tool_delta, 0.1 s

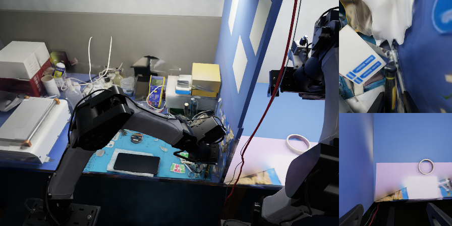R 325 393 488, 5 87 49, 99 1 -11, 92. L 151 689 480, 45 85 28, 88 -37 -30, 28. Camera 709, 0 69 72, 100 0 0

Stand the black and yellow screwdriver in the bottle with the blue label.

L503496502500499502499
